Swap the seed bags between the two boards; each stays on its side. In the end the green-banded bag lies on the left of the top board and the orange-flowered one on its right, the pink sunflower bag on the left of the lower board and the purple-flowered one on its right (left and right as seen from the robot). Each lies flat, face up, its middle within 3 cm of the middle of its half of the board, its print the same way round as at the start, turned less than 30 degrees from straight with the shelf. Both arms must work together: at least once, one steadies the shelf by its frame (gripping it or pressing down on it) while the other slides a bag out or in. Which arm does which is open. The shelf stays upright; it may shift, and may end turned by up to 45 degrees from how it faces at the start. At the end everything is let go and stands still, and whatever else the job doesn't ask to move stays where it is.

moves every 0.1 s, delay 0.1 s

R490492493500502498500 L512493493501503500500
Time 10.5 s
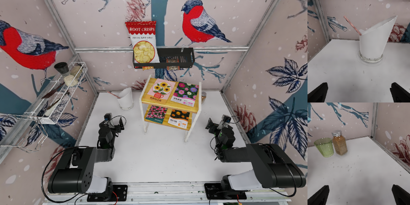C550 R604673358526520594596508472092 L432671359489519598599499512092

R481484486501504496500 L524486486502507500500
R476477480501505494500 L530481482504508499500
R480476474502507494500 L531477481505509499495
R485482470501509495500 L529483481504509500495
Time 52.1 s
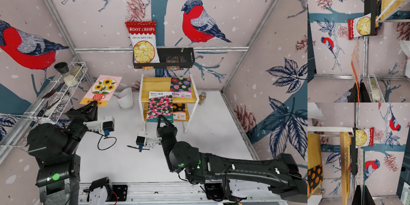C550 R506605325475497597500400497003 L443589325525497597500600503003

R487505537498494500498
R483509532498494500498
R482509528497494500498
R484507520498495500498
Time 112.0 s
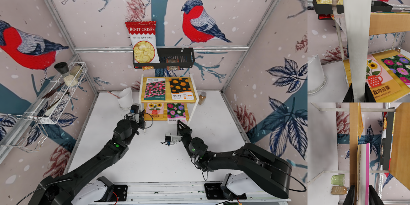C550 R534657345470500595501400501029 L483637351536507593593500464012

R505511499493502497523
R505513499488503495512
R505514500483505494519
R504511501481506495513
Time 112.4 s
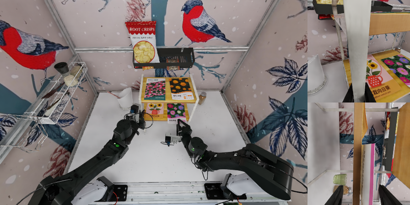C550 R534658345471507596499400507058 L483637351536507593593500464012

R506517501477508493521
R507525499474508491515
R508533497475508490517
R510537495477507491510
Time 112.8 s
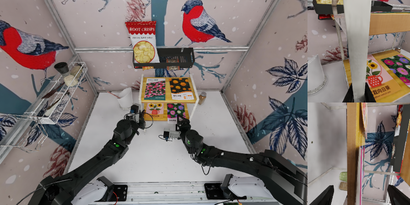C550 R533658348478526594498404527085 L483637351536507593593500464012

R511545493483505492505
R510548493488504494500
R508539504493503495500
R508527513495502496500
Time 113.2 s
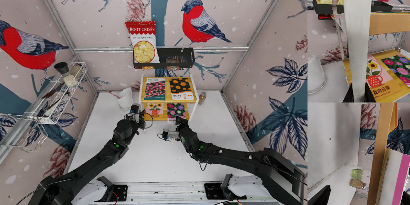C550 R534668348481537591494407537088 L483637351536507593593500464012

R506512521498501499500
R506512525496501497500
R504513525496499496500
R502513525496498496500
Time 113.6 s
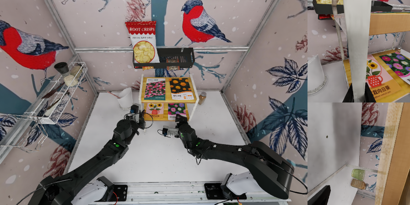C550 R535668358484535592498407535088 L483637352536507593593500464012

R502498515496498496500
R501483505496498496500
R501478498496498496500
R503475483497498497500
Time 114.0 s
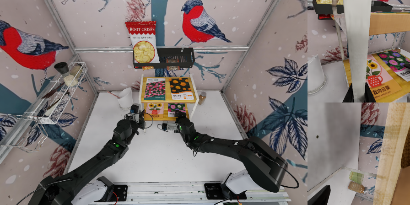C550 R534665361483537591496407537088 L483637352536507593593500464012

R504478470497499497500
R505490457497499496500 L500500500501500501523
R504501450496500496500 L500500499501500501523
R509512453495502495500 L501500499500500499516
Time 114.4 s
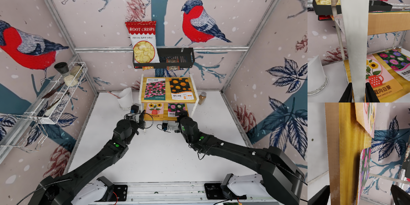C550 R532655352478534591497406535088 L483637352536507593593505464034

R516514456497504495500 L497500486499500496514
R521509461499505496500 L493500476498500495514
R523505465500505497500 L491502470498500495507
R525500475502505498492 L492507473496500495513
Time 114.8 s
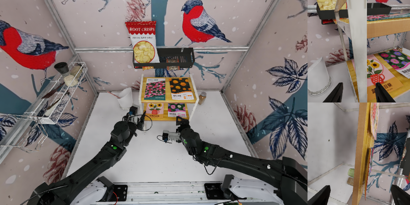C550 R533656339478535591495406535088 L479634347535503594593506465047

R526500482503505498492 L497514479494501497513
R526502487503505497495 L499518484493501497507
R522502489503504496500 L500518487493501497500
R518502491502503496500 L500516488494501497500
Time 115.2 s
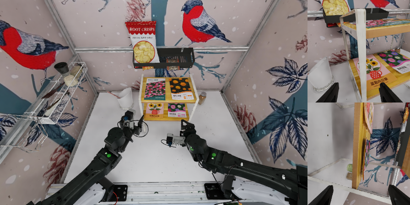C550 R539653335480530593498405531080 L477634341535503593593506465059

R515503491502502496500 L501514489494500497500
R515503492502501496500 L501513489494500496500
R514504491502501496500 L501513490494500496500
R514502492502501496500 L500514491494500496500
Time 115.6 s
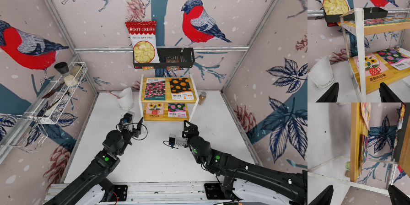C550 R541652334481528594498404528080 L476633338535503594593506465060

R511503494502501497500 L501514493494501496500
R509504495501501497500 L503514496495501496500
R507507496500501496500 L504514497495501496500
R507506496500501497500 L505513498495501496500
